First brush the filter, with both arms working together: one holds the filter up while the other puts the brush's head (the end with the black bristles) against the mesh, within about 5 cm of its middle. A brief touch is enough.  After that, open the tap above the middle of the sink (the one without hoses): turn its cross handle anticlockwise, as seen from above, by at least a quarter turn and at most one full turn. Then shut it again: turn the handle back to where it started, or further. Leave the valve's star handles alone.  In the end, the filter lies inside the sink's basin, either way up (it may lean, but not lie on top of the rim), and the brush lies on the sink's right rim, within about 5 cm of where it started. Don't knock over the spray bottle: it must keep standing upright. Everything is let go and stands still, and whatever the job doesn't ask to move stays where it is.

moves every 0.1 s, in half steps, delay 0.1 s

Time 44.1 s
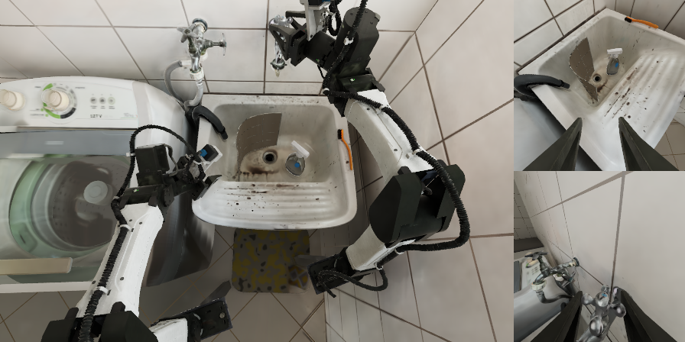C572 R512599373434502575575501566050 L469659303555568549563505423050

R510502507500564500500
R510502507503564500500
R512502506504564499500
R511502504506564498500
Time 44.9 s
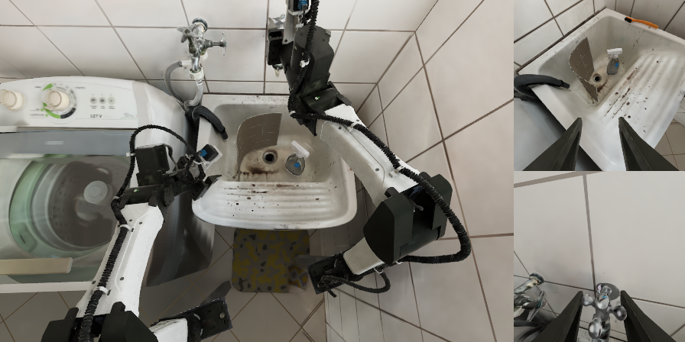C572 R514599373483503599599503516049 L469659303555568549563505423050

R512500499503558490500
R512500499503556490500
R510500497500554490500
R510500497500554490500
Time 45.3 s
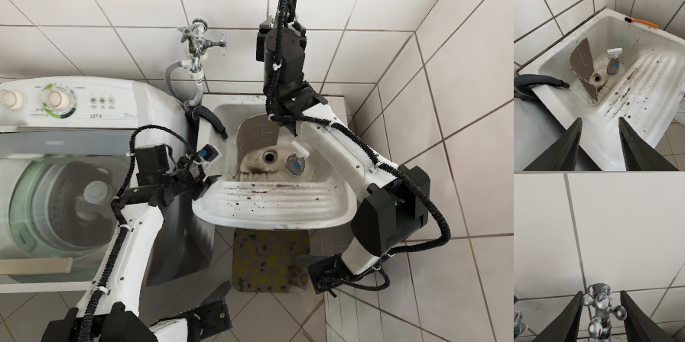C572 R515599373516502599599503484049 L469659303555568549563505423050

R510500497499552488500
R509500496497552490500
R509500496497550490500
R508500494497550490500
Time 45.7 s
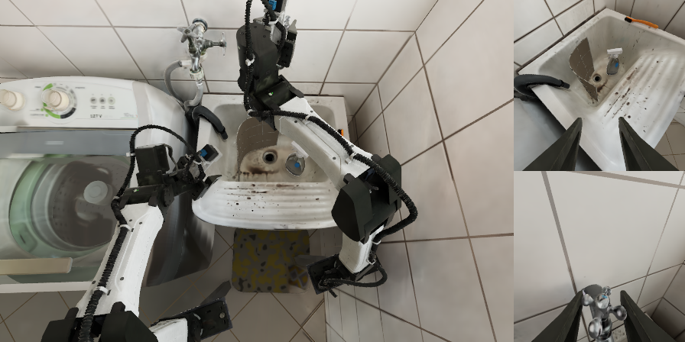C572 R516599373541501591591503459049 L469659303555568549563505423050

R508500494496548491500
R508500494494548489500
R508500494493548490500
R505500494491548492500
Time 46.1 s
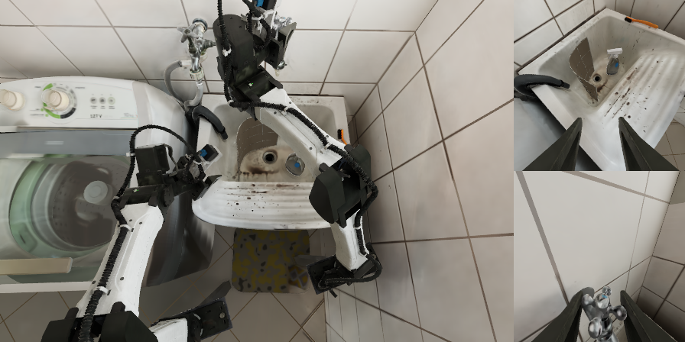C572 R517599372567500574574503433049 L469659303555568549563505423050

R504500495491532492500
R502500496491514492500
R500500497490500493500
R499500498490500493500
